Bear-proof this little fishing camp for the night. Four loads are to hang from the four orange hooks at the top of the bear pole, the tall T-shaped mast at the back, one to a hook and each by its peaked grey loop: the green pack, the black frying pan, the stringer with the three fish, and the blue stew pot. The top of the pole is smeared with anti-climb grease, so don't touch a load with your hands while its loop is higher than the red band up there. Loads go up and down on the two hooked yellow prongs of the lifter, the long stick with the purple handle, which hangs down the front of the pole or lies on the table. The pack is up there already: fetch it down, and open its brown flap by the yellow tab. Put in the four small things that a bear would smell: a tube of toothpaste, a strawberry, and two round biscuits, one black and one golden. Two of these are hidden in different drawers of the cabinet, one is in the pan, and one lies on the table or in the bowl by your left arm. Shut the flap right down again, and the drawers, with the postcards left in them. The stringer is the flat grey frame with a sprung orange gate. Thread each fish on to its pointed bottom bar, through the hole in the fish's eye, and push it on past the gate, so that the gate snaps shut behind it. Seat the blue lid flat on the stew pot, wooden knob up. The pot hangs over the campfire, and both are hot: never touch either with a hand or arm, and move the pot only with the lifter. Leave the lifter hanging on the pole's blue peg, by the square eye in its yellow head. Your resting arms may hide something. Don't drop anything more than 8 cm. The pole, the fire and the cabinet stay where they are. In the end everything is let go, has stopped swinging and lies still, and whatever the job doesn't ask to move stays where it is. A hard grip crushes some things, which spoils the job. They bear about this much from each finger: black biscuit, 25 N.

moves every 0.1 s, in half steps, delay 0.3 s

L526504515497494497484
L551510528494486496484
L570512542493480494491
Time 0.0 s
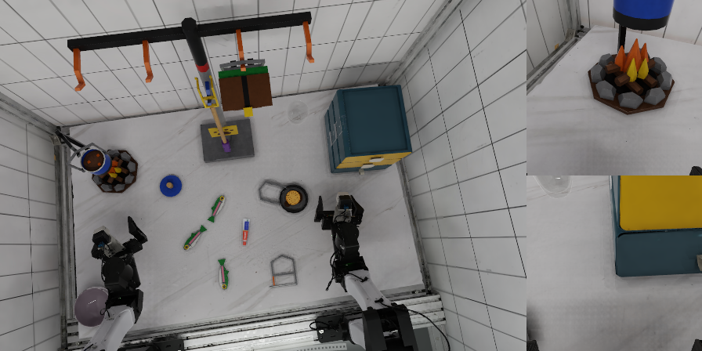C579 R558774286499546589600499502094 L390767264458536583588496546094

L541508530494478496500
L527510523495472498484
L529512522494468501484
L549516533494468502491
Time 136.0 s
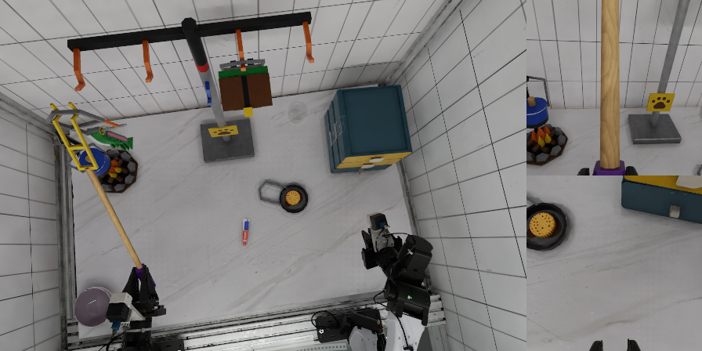C579 R572745258479577560595501531016 L434700238494512599600495506020

hold
hold
hold
hold
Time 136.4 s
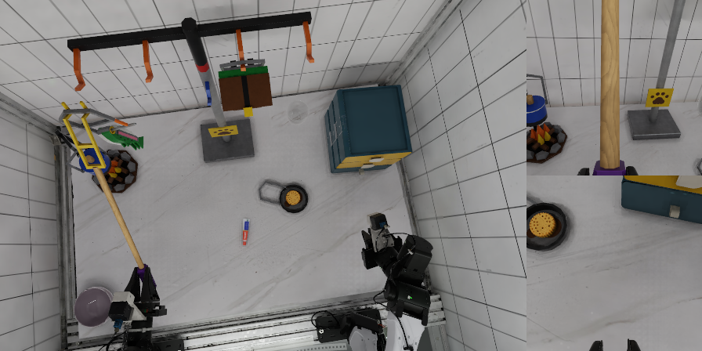C579 R572745258479577560595501531016 L435702238496514599600497504020

hold
hold
hold
hold
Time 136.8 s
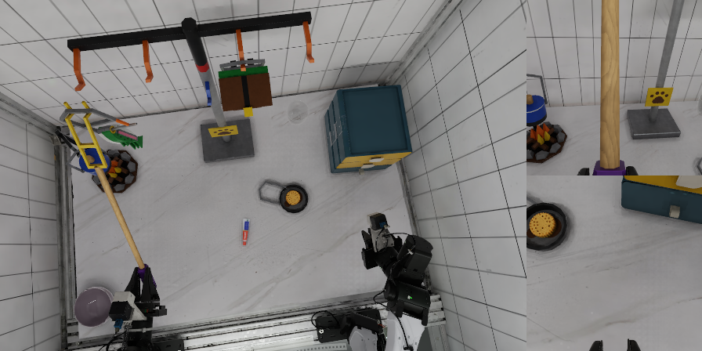C579 R572745258479577560595501531016 L435702238496514599600497504020

hold
hold
hold
hold
hold
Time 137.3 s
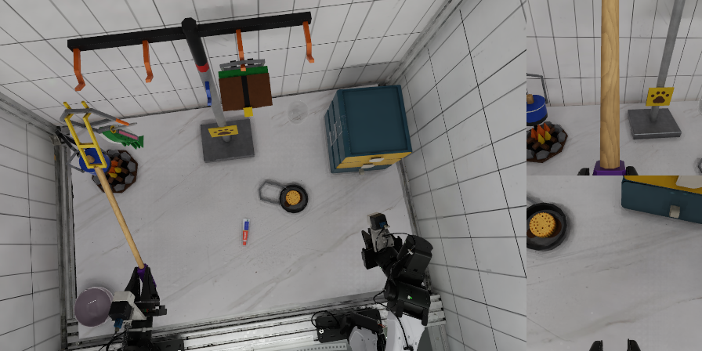C579 R572745258479577560595501531016 L435702238496514599600497505020

hold
L501496502
L501496506501498497490
L500492511500496500490
L501488517
L499482518502494499490
L497470519503494497490
L499460518505494496490
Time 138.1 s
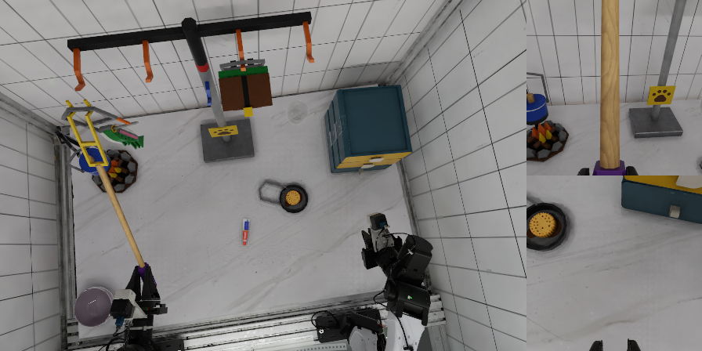C579 R572745258479577560595501531016 L435703239495516599600498505020

L497458519507494495490
L497464519505494496490
L495468519503494497490
L497472523501494497490
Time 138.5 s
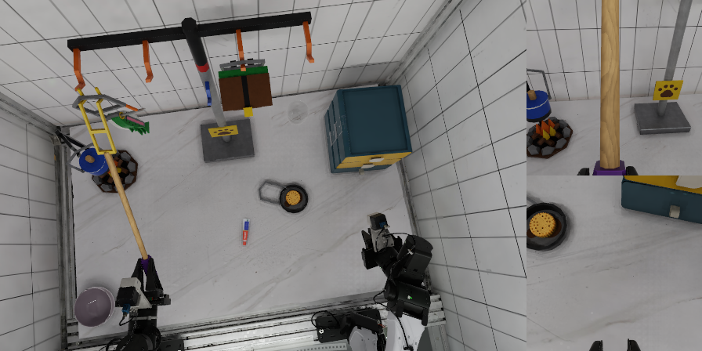C579 R572745258479577560595501531016 L436704243492519598600501508020

L499478522502494499490
L501484522500494500490
L499490513
L497488514498496501490
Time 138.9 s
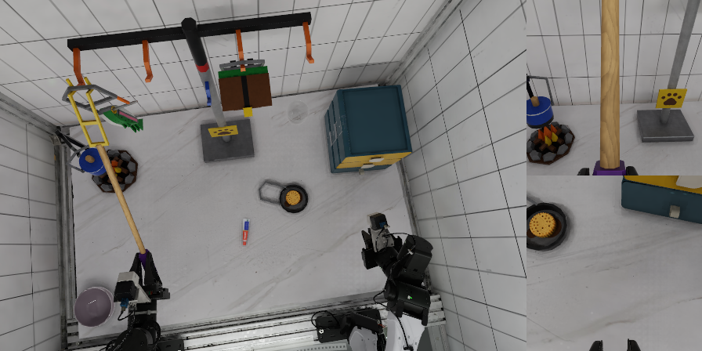C579 R572745258479577560595501531016 L435701246489518598599500511020

L497482512
L496480511499496498490
L499482507
L498486505
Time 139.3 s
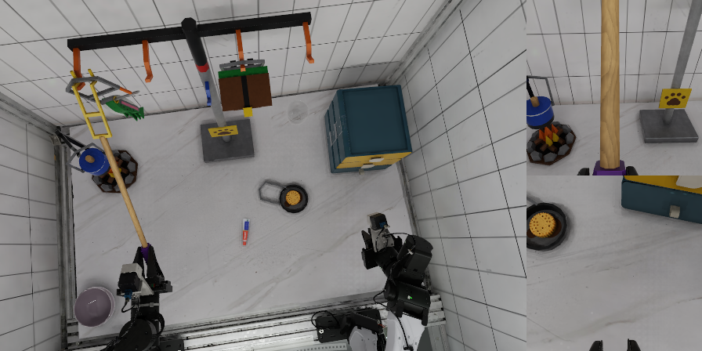C579 R572745258479577560595501531016 L435702249487520597599502513020

L499490503
L499492503
L501490502
L500488500
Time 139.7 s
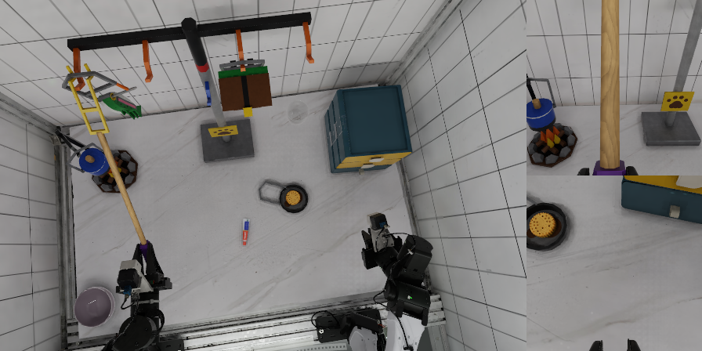C579 R572745258479577560595501531016 L435701250486520597599502514020

L500488500
L502488499
L502488499
L502490499
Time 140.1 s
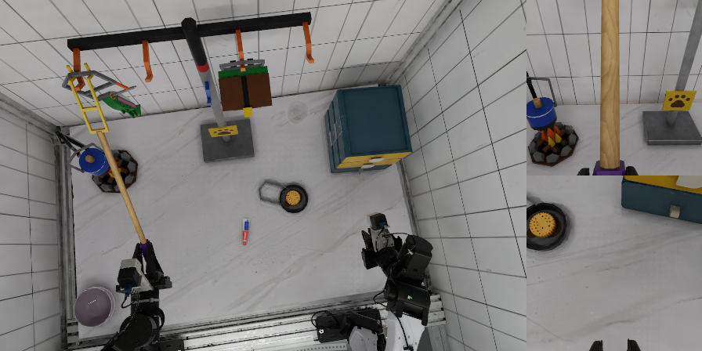C579 R572745258479577560595501531016 L435701251486521597599502514020

L502494499
hold
hold
hold
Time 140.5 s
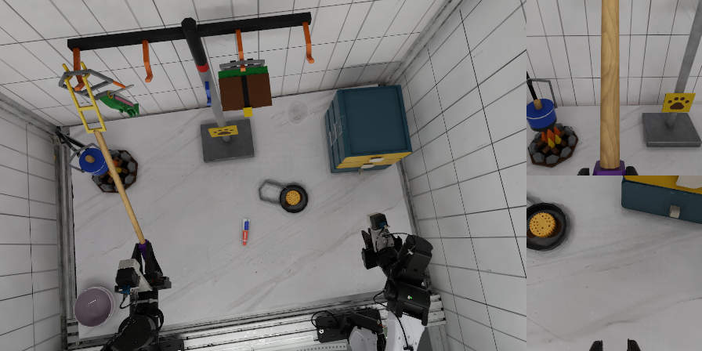C579 R572745258479577560595501531016 L435700251486520597599501514020

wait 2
L499500498
L498502494
L497506493
L495510489
L492518486499500503490
L490528482
L491538484495498504490
L493540488493498505490
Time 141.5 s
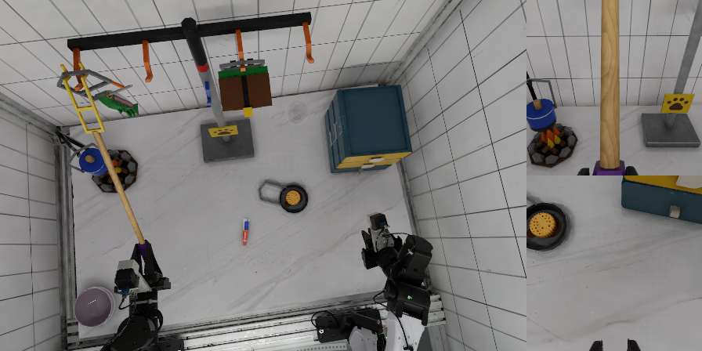C579 R572745258479577560595501531016 L435699250486520597599501514020

L494536492493498505490
L492536491493498505490
L492536491495498504490
L492532491495498504490
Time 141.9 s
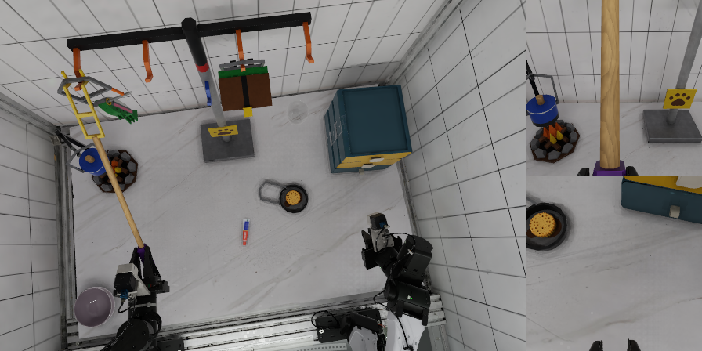C579 R572745258479577560595501531016 L434702248486521597599501514020

L492530492
L492530492495498504490
L493528494
L496524495
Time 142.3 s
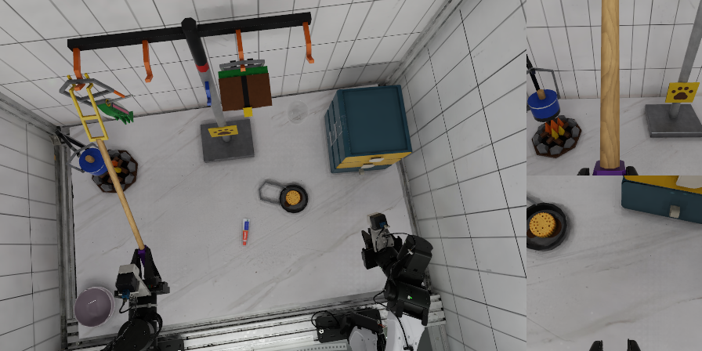C579 R572745258479577560595501531016 L433705247486522597599502514020

L497524497
L497524497
L497524497
L497524497
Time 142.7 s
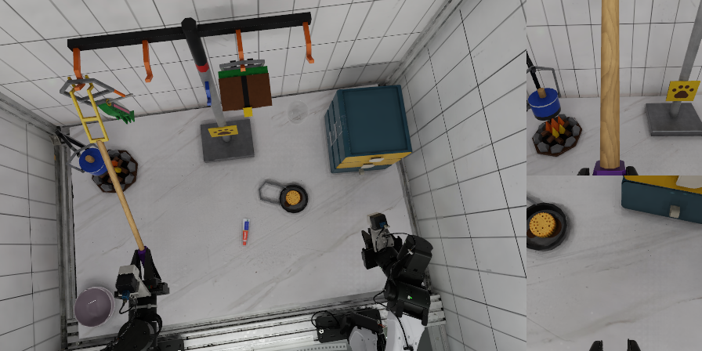C579 R572745258479577560595501531016 L433705247486522596599503514020

L497520497
L497512497
L497504499
hold
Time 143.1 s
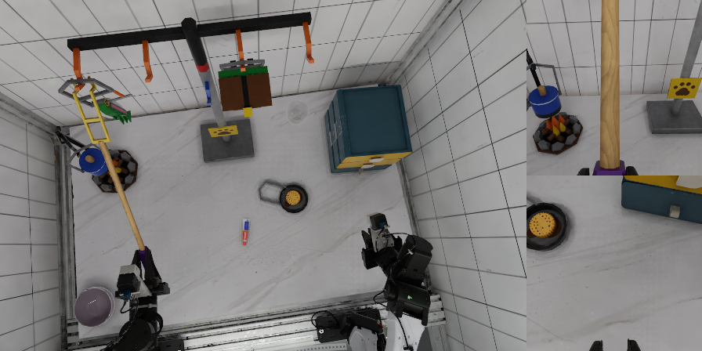C579 R572745258479577560595501531016 L433707247485523596599503514020

hold
hold
hold
hold
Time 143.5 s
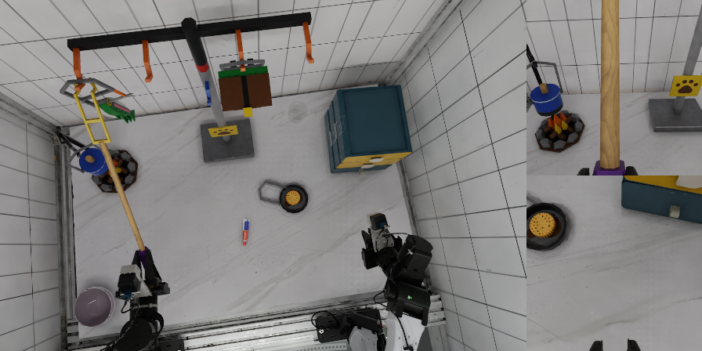C579 R572745258479577560595501531016 L432708247485523596599504515020

hold
hold
hold
hold
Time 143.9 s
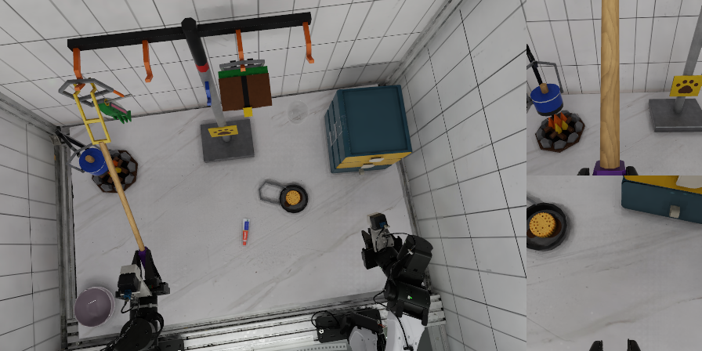C579 R572745258479577560595501531016 L432708247485523596599504515020

hold
hold
hold
hold
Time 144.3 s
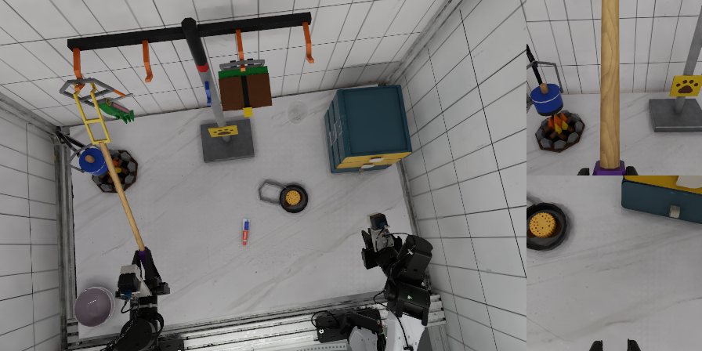C579 R572745258479577560595501531016 L432708247485523596599504515020

hold
hold
hold
hold
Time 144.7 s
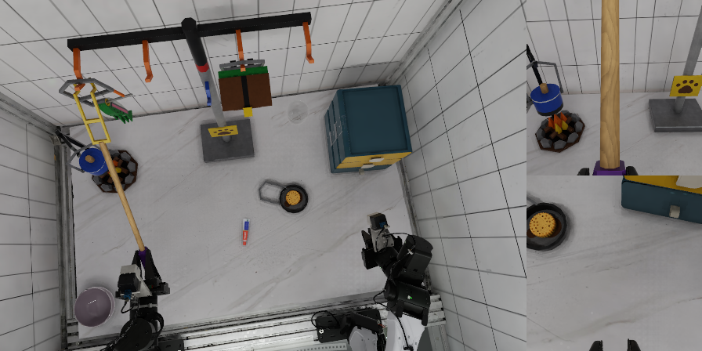C579 R572745258479577560595501531016 L432708247485523596599504515020

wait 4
L504500500
L510500502500504500490
L514500503
L519498503500506500490
L521496504500506500490
L520494502500506500490
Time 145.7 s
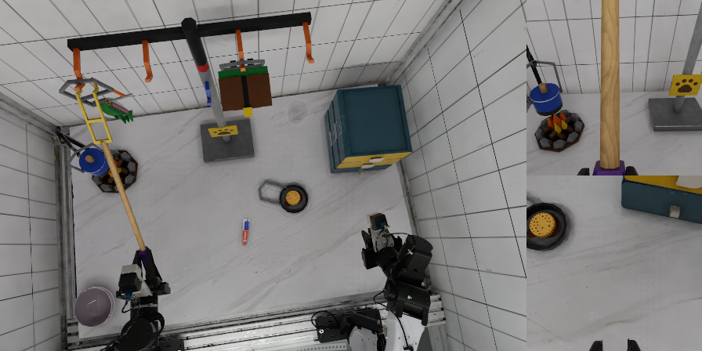C579 R572745258479577560595501531016 L433708247485524596599504515020

L520490502500506500490
L523490503500508500490
L520490502500508500490
L513490501500506500490
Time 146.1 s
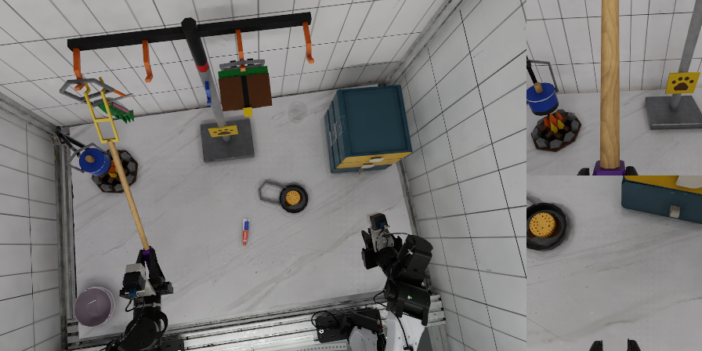C579 R572745258479577560595501531016 L435709247486524596599505513020

L504490500
L497490499502502499490
L492490497502500499490
L488492497
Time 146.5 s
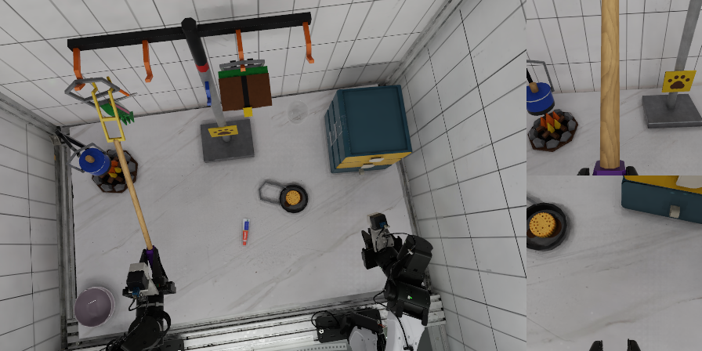C579 R572745258479577560595501531016 L436709247487525596599505512020

L482492495502498499490
L480494493
L487502484504500498490
L491510473504504498490
L495512467504506498490
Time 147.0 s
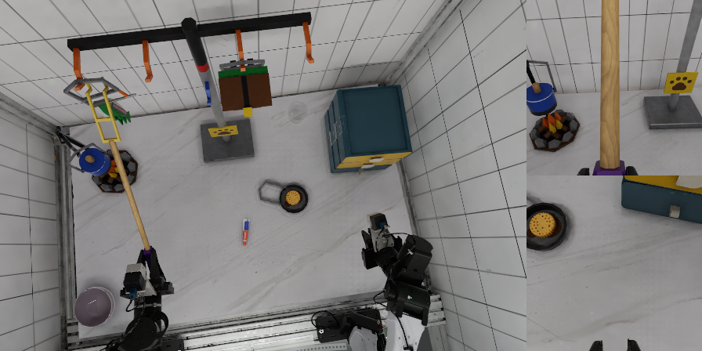C579 R572745258479577560595501531016 L435708247486524596599504513020

L497506468506508498490
L502504473506508498490
L504506483504506498490
L505506487502506499490
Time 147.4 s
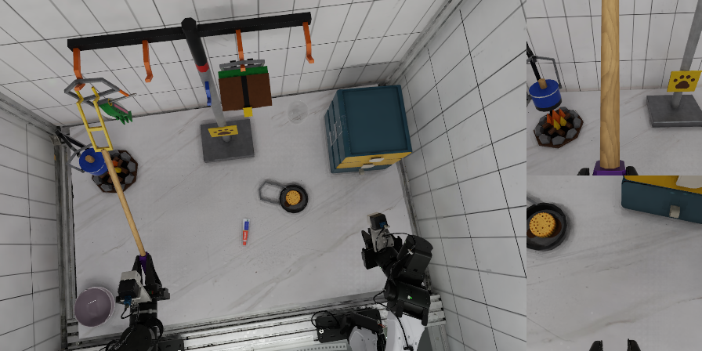C579 R572745258479577560595501531016 L432710243487523597599503513020

L505504487502506499490
L504506483504506498490
L503504481504506498490
L504504483504506498490
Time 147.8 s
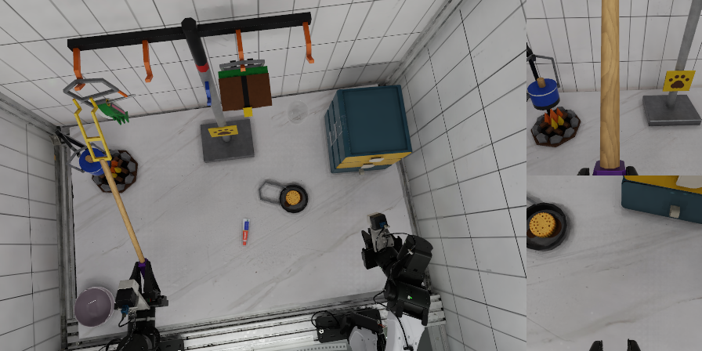C579 R572745258479577560595501531016 L432711240489521597599502511020

L504502489
L502502495
L504502498
hold
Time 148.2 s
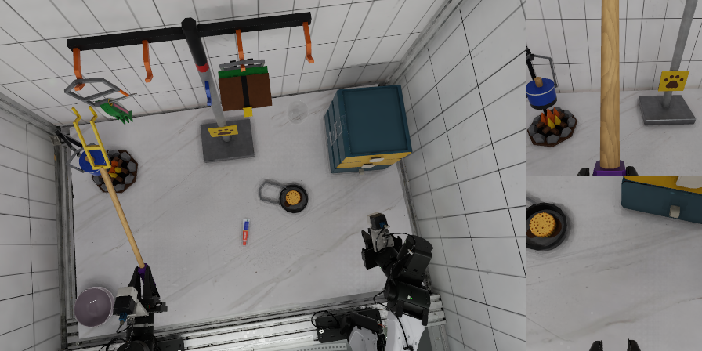C579 R572745258479577560595501531016 L432711237492519598600500508020

hold
hold
hold
hold
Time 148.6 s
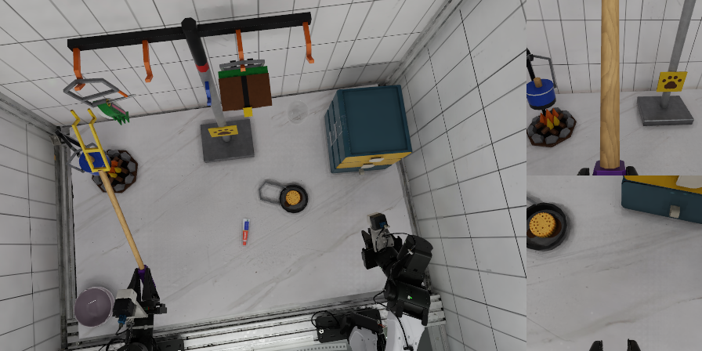C579 R572745258479577560595501531016 L432711236492518598600499508020

hold
hold
hold
hold
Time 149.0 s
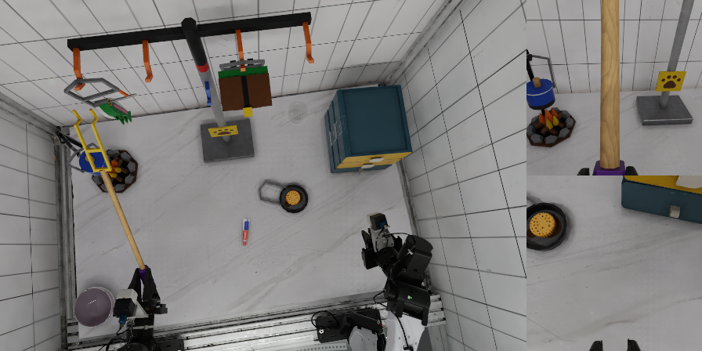C579 R572745258479577560595501531016 L432711236493518598600499507020

hold
hold
hold
hold
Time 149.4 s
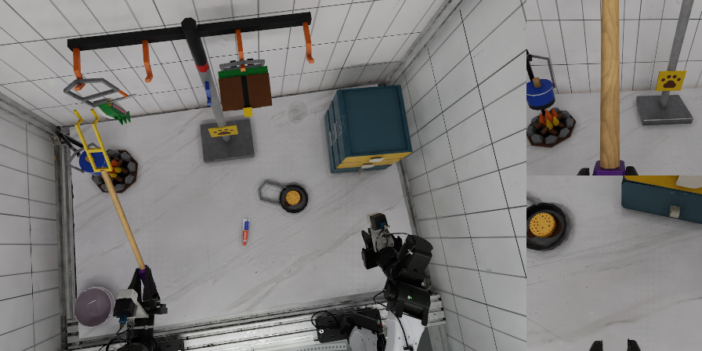C579 R572745258479577560595501531016 L432711236493518598600500507020

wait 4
L499506487503504497490
L499514472507508495490
L503520462508512494490
L505512456511516491490
L523482473517516493490
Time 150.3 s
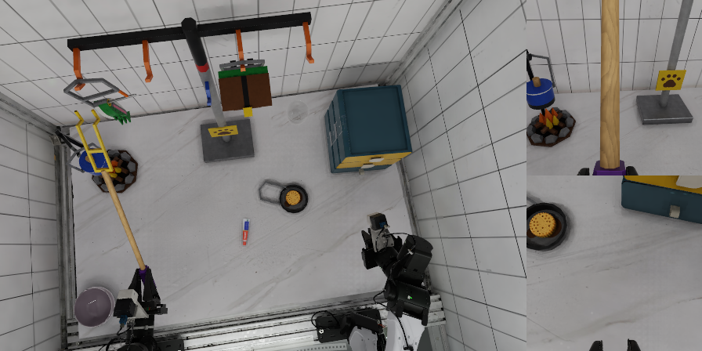C579 R572745258479577560595501531016 L432712236493519598600500507020

L540464492520516496490
L566438498517518499490
L577418497516516502490
L584406488510516502490
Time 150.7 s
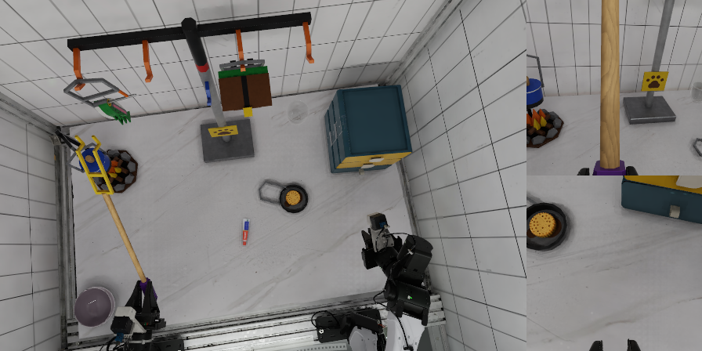C579 R572745258479577560595501531016 L434713229503511599600495498020

L579394481506510499490
L567408473499506498490
L557430471492502501490
L536462478489496505490
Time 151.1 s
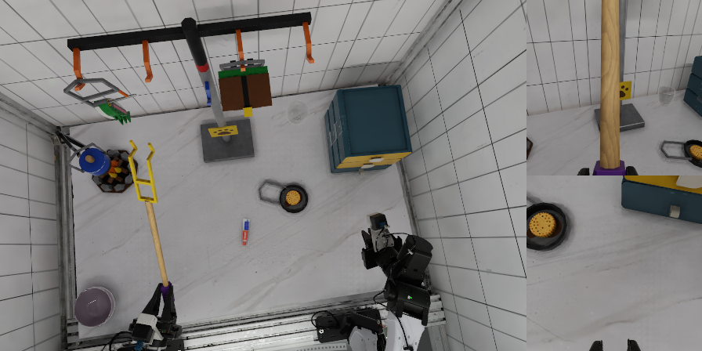C579 R572745258479577560595501531016 L449704227517507598599499483020

L536480478482494508490
L541486474478496509490
L550490470476496510490
L549502472475494513490
